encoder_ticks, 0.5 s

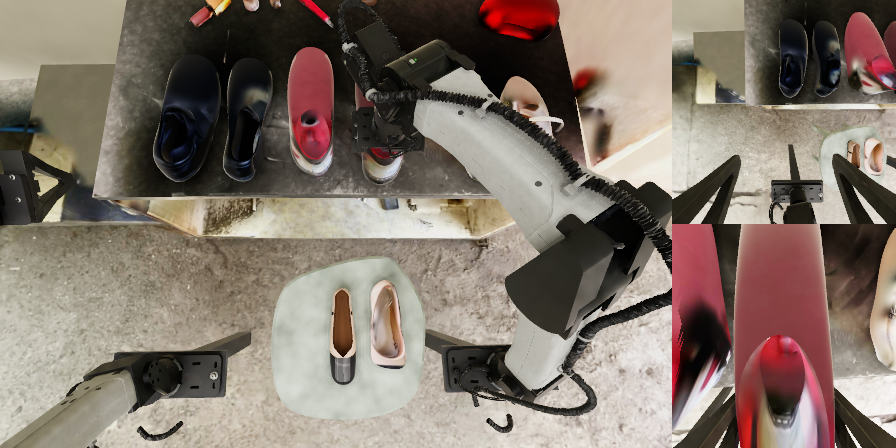R joints 30 125 112 -66 11 31, 421 -98 111, 25 -6 -97, -3 -100 5, 74. L joints 12 76 97 -84 5 12, 267 351 314, 46 0 -89, -1 -100 -1, 94. Camera 135 2 638, 23 -1 -97, -2 -100 1
2394,3476,3325,1300,2167,2400,74,2185,2909,3150,1087,2110,2180,94

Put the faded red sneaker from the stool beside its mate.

2391,3486,3306,1387,2123,2390,52,2185,2909,3150,1087,2110,2180,94
